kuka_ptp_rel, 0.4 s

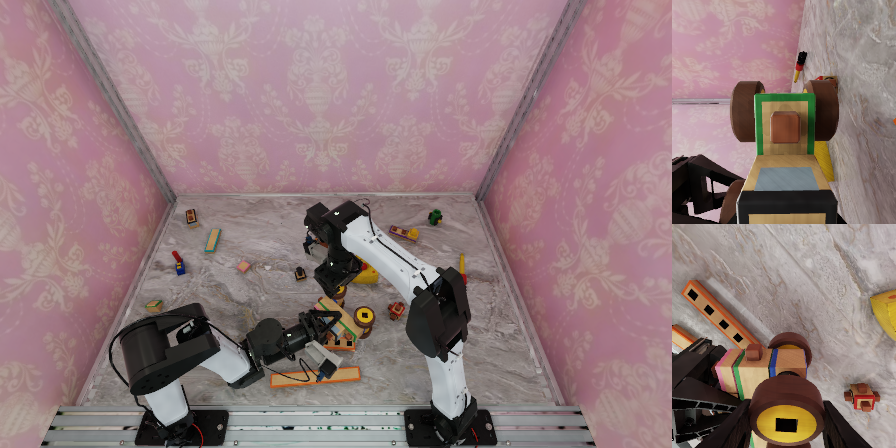R joints 40 115 111 -87 -6 -6, 278 -51 156, -8 7 -99, 71 -70 -11, 51. L joints -57 104 21 77 5 89, 216 -49 110, 47 -88 -10, -7 8 -99, 31. Camera -114 -57 872, 64 1 -77, 0 -100 -1

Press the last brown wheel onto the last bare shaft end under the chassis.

R: PTP_REL {A1 0.16, A2 -0.01, A3 -1.07, A4 1.03, A5 0.00, A6 0.15}
R: GRIP(40.6)
L: GRIP(20.6)
